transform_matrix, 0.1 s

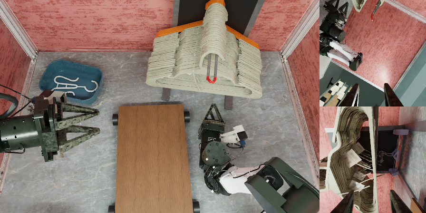R 369 -175 162, 99 -15 0, 1 2 -100, 55. L 192 129 486, 26 -94 -22, 50 -7 86, 39. Camera 10 7 913, 45 -1 -89, -1 -100 1
right matrix: -0.152 0.008 0.988 0.369 -0.988 0.024 -0.152 -0.175 -0.025 -1.000 0.004 0.162; gripper: 0.055
left matrix: 0.826 0.501 0.257 0.192 0.334 -0.069 -0.940 0.129 -0.453 0.863 -0.224 0.486; gripper: 0.039

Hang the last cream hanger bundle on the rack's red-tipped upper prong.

right matrix: -0.156 -0.027 0.987 0.355 -0.988 -0.011 -0.156 -0.179 0.015 -1.000 -0.025 0.153
left matrix: 0.827 0.499 0.257 0.192 0.334 -0.068 -0.940 0.129 -0.452 0.864 -0.223 0.486; gripper: 0.040
